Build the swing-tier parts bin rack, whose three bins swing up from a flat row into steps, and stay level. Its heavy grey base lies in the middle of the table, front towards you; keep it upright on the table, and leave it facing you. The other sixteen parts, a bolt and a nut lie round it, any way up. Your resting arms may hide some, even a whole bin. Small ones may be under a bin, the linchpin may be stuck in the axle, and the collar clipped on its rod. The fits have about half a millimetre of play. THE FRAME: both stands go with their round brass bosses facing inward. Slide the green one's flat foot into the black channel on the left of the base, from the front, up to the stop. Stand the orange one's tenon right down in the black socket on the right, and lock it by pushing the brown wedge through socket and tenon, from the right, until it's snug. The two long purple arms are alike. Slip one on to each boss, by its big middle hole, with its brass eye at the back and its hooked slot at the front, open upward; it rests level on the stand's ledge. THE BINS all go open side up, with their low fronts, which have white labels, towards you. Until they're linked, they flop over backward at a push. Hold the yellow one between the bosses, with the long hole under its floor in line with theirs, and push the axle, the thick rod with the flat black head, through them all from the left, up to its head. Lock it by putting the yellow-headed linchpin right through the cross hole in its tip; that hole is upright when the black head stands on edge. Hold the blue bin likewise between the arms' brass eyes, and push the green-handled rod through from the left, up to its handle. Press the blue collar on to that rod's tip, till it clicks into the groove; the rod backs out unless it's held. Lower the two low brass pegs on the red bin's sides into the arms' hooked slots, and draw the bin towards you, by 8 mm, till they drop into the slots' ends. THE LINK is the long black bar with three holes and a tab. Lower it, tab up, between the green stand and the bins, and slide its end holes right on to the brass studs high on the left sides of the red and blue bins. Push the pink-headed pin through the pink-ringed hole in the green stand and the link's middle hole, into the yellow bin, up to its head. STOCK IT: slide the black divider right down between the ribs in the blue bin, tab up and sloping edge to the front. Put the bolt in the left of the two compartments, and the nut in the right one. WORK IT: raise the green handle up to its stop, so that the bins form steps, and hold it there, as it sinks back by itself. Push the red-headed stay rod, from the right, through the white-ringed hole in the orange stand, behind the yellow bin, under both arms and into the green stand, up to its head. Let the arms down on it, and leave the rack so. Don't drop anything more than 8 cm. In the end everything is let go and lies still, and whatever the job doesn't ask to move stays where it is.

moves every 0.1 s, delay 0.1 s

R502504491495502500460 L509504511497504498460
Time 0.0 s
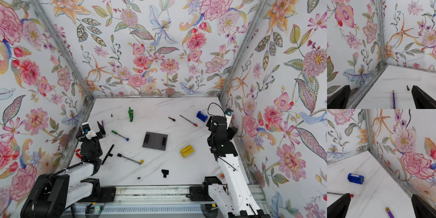C551 R585659357553539575582498443093 L391673361454493589588509546093

R504508482491504499460 L518509523493507497460
R506510474487506499460 L526512533490510496460
R506505478491506499481 L522510527492509496480
R507503474490506498490 L523515525491509495489
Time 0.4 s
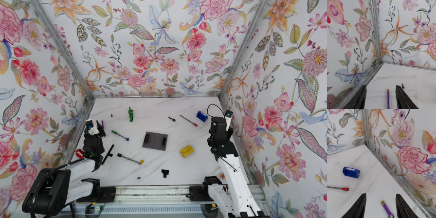C551 R586662353555546570581492442040 L395674368459498591591509541040

R508505470489507498500 L526519525489509495500
R510505465486508497500 L533521531488511494500
R508502473490507498500 L525515523491508495500
R508503471489507497500 L525518520490508495500
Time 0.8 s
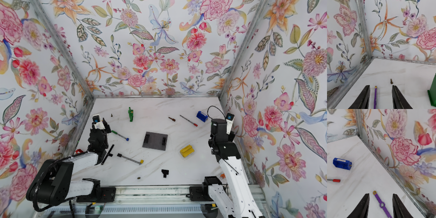C551 R588664346558552562578485439036 L403678376467508594594509532034

R509504467488507497500 L527520520489508495500
R511503461486508496500 L534523525487510494500
R509500469490507496500 L526519518490508495500
R512505472490509499500 L526521516489507495500
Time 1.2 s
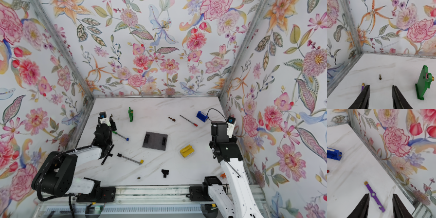C551 R589666338562558553575476438036 L411683383476518595597508523034

R514510474489510501500 L529523515488507495500
R515513474489512503500 L536525520486509495500
R511508480492509503500 L528520514489507496500
R508512485493508506500 L527523510488506496500
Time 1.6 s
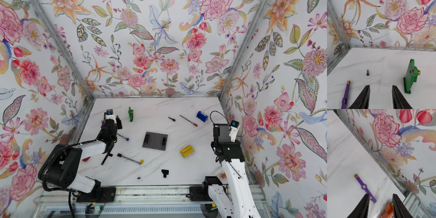C551 R593668331566563542570470435036 L420688388484528595599506515034

R508515487494509508500 L529526509487506496500
R509519486494511510500 L536529512486508495500
R505514490495508508500 L527523509489506496500
R504515490495508509500 L523529505489505497500
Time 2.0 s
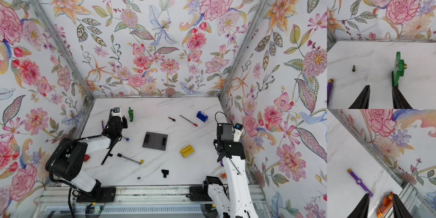C551 R596672327565569532566470431036 L427693392491537592600504509034

R504517488495508510500 L522534504490504497500
R506519485495511511500 L526540505489504497500
R505523483495513514500 L520529503492503497500
R504527481494514516500 L511514502496501498500
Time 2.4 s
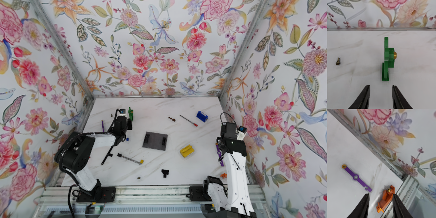C551 R598678324560577521561472426036 L436705393497548588600502502034

R502529478494516518500 L504502502
R500530477494516519500 L503499503
R497530476495516520500 L503499502
R495530476495517521500 L503499502
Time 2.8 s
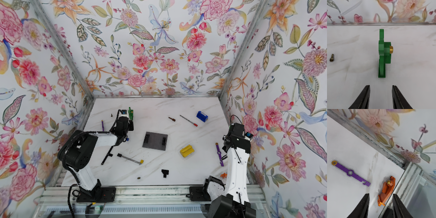C551 R601685318550586508552478417036 L437707393498550587600501502034

R492528477496517521500 L502499502
R490526478497517521500 L503499502
R488524478498517521500 L502499502
R487523478499518521500 L503499502
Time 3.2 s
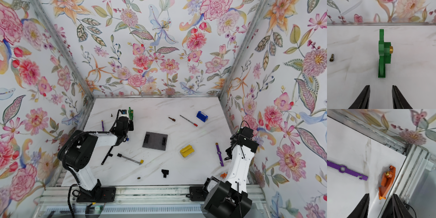C551 R602692312534594498539484409036 L437707393498550587600501502034

R486522479499518521500 L502499502
R484521481500518521500 L503499502
R482518482501518521500 L503499502
R481517483501518521500 L502499502
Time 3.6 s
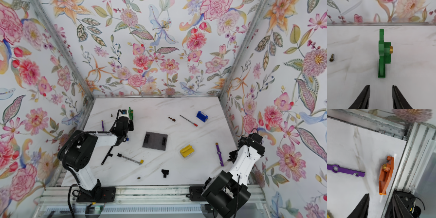C551 R601698307517598495523491403036 L437707393498550587600501502034

R480515484502519521500 L502499502
R479514486502519522500 L503499502
R480514489502515518500 L502499502
R481515492501511515500 L502499502
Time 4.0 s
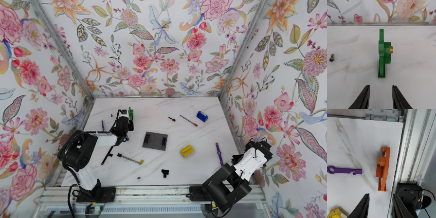C551 R599702303500600497504497400036 L437707393498550587600501502034

R482514494501507512500 L502499502
R486513496500506510500 L502499502
R489512496500506508500 L502499502
R490512496500506507500 L502500502
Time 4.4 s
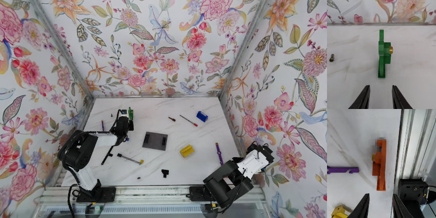C551 R596705302492600499498499400036 L437707393498550587600501502034

R490511495500506507500 L502501501
R491509496500505507500 L501503500
R492506497500503506500 L500504499
R492504497499502505500 L500504499
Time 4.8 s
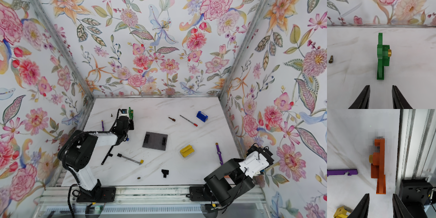C551 R596708301488599501493500400036 L437706394498549587600500502034

R491503497499502505500 L500504499
R490503496498502505500 L500504499
R490503496498502505500 L500504499
R490503496498501505500 L500503499
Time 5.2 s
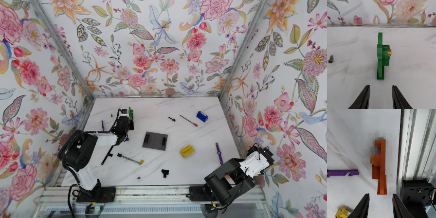C551 R596708302488599501493501400036 L438706394498549587600500502034

R490503496498501505500 L499502499
R490503496498501505500
R490503496498501505500
R490503496498501505500
R490503496498501505500
R491502496499501504500
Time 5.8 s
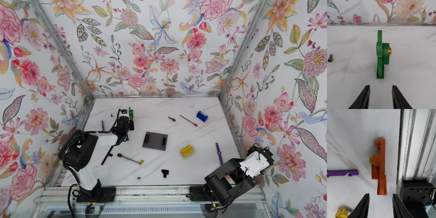C551 R596708302488599501492500400036 L438707394498550587600500502034

R492501496499501504500
R494500497
R496499498
R497499498
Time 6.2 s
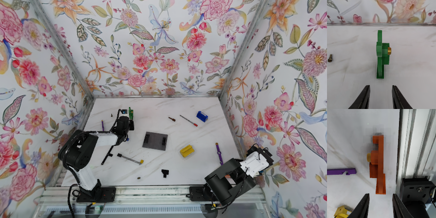C551 R594709301485599501492499400036 L438707394498550587600500502034

R497499498
R497499498
R497499498
R497499498
R498499498
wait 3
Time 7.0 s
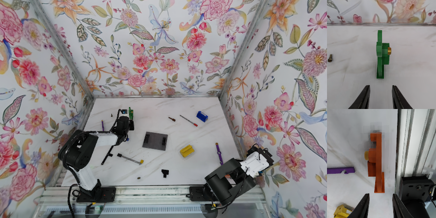C551 R594709301484599500492499400036 L438707394498550587600500502034

hold
R499507502 L498505507
R499514505500499500500 L496509514
R498518505 L496512520
R501518505 L496510524501502499500
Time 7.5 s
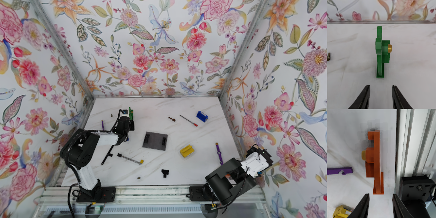C551 R593710300483599500491498400036 L438709394498551586600501502034

R503517505501499497500 L498505522503502499500
R504517505502499497500 L501502520504503499500
R504512505501499497500 L504501517504503499500
R505507505501499497500 L503502517503503499500
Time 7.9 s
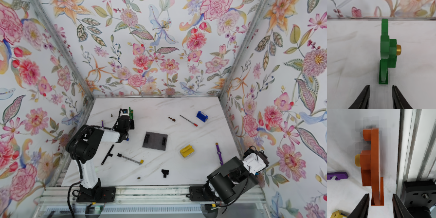C551 R592716300481598499491497400036 L436715400497552585600501503034

R505503505502499497500 L502501517503502499500
R504502504501499497500 L501501516503502499500
R503502503 L501501514503502499500
R502502503 L501501513503502499500
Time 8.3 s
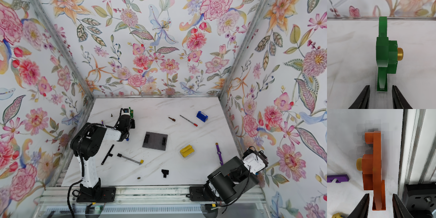C551 R592717301483598500491498400036 L436717403497552585600501502034

R502502502 L501501513502502499500
R502502502 L501500513502502499500
R502502502 L501499511503502499500
R502501502 L501498508502502500500
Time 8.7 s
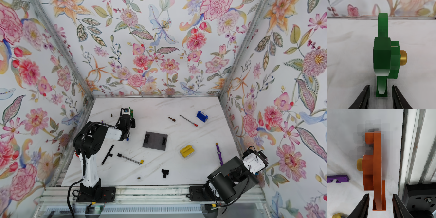C551 R592717301483598500491498400036 L436719405498552586600501502034

R502501502 L501498506502502500500
R502501502 L501496506502502500500
R501501502 L501496506502502500500
R501501502 L501496506502502500500
R501501502 L501496506502502500500
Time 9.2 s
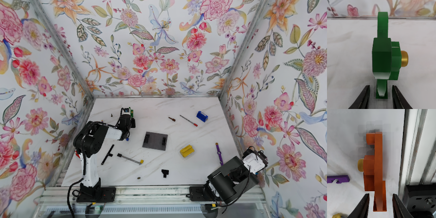C551 R592717301483599500491498400035 L436719406498552586600501502034

R501501501 L501497506502502499500
R502501501 L501497505
R501500501 L501497505
R502500501 L501497504
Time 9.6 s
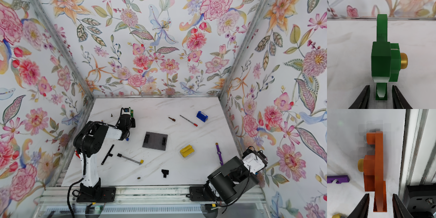C551 R592717301483599500491498400035 L436719406498551586600500502034

L500498504
L500498503
L500498503
L500498503
L500498503
L500498503
L500498503
L501499503
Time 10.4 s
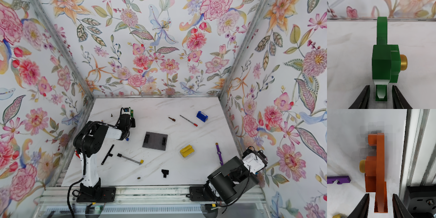C551 R593717302484599500491499400035 L436719407499551586600500501034

L501499502
L501499502
L500498502
L500498502
L500498502
L500498502
L501498502
L500499502
L501499502
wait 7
R500500500500500500465 L500499500500500500466
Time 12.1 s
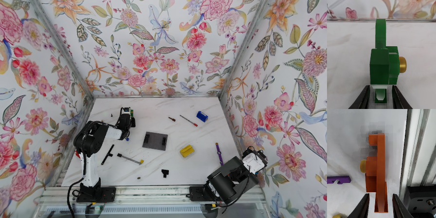C551 R593717302484599500491499400035 L437718407500550587600500501034

R500500500500500500465 L500499500500500500466
R500500500500500500486 L499500500500500500486
R500500500500500500494 L500500500500500500493
R500500500500500500494 L500500500500500500493
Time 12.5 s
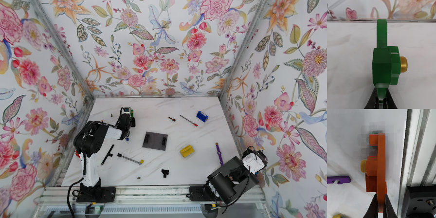C551 R593717302484599500491499400008 L437718407500550587600500500008

R499500500500500500493 L500500500500500500493
hold
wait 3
R500481503501497498493 L508481494499501500493
R500462505502493496493 L517462488
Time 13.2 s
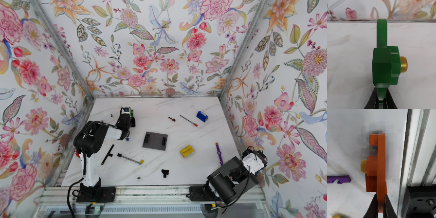C551 R592717302484599500492499400008 L437718407500550587600500500008

R500461509503489494493 L526459478498502499493
R500470510504487494493 L533457472
R496484508503486496493 L535464469500501498493
R495489507502485496494 L529477463
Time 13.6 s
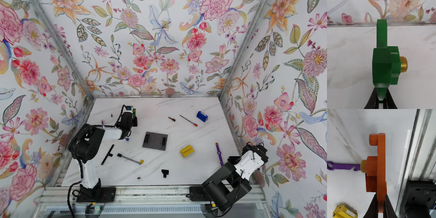C551 R593708305492600504502504400008 L445709402503552586600500496008

R498488510504485494494 L522484459497498499493
R500487512505484492493 L518485458497497499493
R501487512505485492493 L516482458499497499493
R501487513505484492493 L515479457500497499493
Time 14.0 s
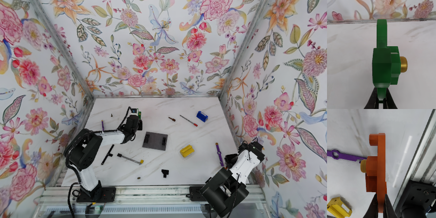C551 R591705308495600507518507402008 L455705392507555584600499493008

R502487513505484492493 L513480456500497499493
R502486513506484491493 L511484455500497500493
R503485514506485490493 L508488454500497500493
R503484515507485490493 L506492453500497500493
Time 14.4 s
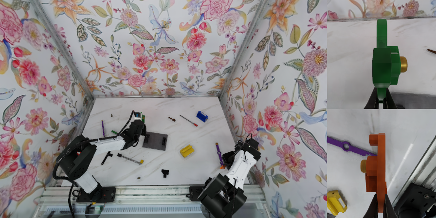C551 R589703311500599510534510406008 L463701379510555583599498490008

R502484515507485490493 L503497453501498500493
R502484515507485490493 L501500454502497500493
R502483516507484490493 L499503454503497500493
R502483516507485489493 L498504455504497500493
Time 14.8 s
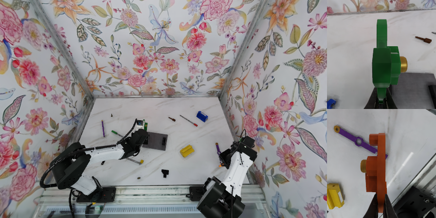C551 R587701314503599516548512413008 L468702364512556582599499486008

R502482517508485489493 L495503455504498500493
R502481517509485489493 L493502457505498499493
R502480518509485489493 L491508462506498498493
R501479518510484488493 L489516466507497498493
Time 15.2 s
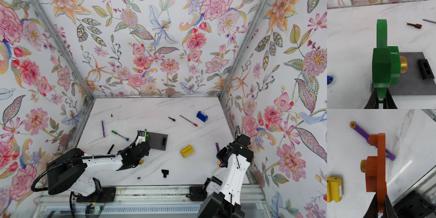C551 R584698316507597522562513423008 L470707350515556581598501481008

R501479518510485489493 L488518473507497498493
R499477522512483490493 L491508486507496497493
R495476526513481490493 L493499496506495497493
R490476537514480495493 L494493501505495497493
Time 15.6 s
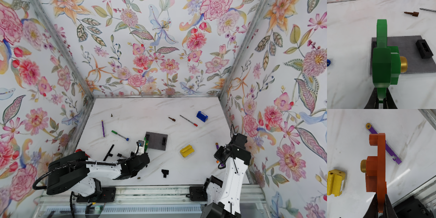C551 R581695319509595529575513435008 L469713341517555582598502479008

R487476545515480500493 L493494501504495498493
R491479542514485502493 L493496500504496499493
R487480545514485505493 L493496500504496499493
R482480547515484507493 L493496500503496500493
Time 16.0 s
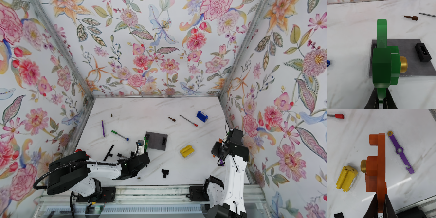C551 R577692328502593536585518450008 L470712341517553583598499480008

R484478543515486506493 L492498499503496501493
R481477545516486507493 L491498499503497501493
R478477546516484508493 L491498499502497501493
R480478542514486507493 L492498499502497501493
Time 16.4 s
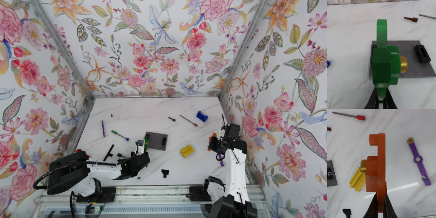C551 R571690337489590541589528463008 L470712342517552584598499480008

R478478542515485508493 L492499498502497501493
R478477540515486508493 L492499498502497501493
R477478539514486508493 L492498498502497501493
R484479532513490506493 L492499498502497501493
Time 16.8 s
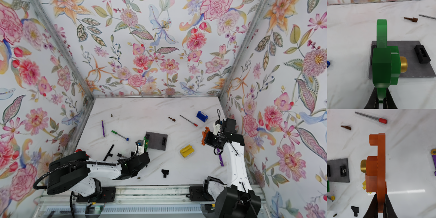C551 R564689344477587543590536475008 L470712342517552584598499480008

R486480529513491505493 L492499498502497501493
R487481526512492505493 L492499498502497501493
R487481526511491505493 L491499499502497501493
R488482525511492505493 L491499498502497501493
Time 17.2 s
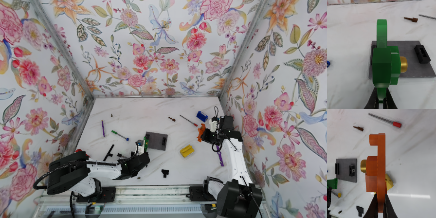C551 R559688349468584545589542484008 L470712342517552584598499480008

R490481523511493504493 L492499498502497501493
R490482522511493504493 L493498498502497501493
R490482521510493503493 L493498498502498501493
R491483522510493503493 L494499498502498501493
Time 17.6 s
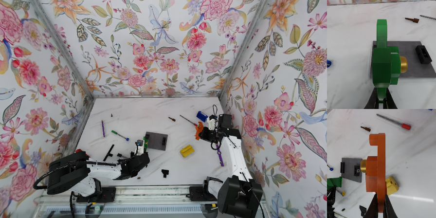C551 R556687352462581545588547490008 L469712342517552584598499482008

R492483520510494503493 L494499498
R495484518510496502493 L494499498
R497484516509497502493 L494499498
R498485516509497501493 L494499498
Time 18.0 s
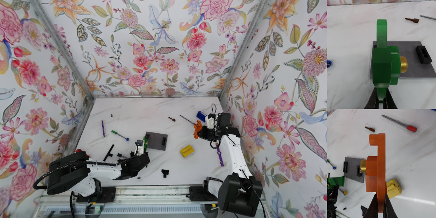C551 R554687354459580545587548494008 L469712342516551584598499482008

R498485515508497501493 L494499499
R498485515508497501493 L496498500
R498485515508497501493 L498497500
R498486514508497501493 L499497500
